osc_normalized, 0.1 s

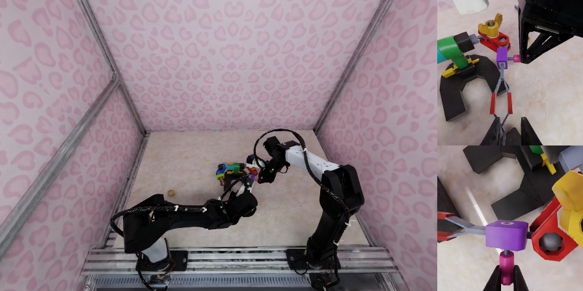R 315 -130 94, -5 35 -94, 86 -47 -22, 12. L 230 -50 118, 71 -41 -57, -50 -86 0, 22. Camera -133 67 872, 66 0 -75, -1 -100 -1

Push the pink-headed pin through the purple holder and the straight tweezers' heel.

[0.007, 0.013, -0.001, 0.012, -0.009, 0.000, 1.00, 0.000, 0.000, 0.000, 0.000, 0.000, 0.000, 0.53]
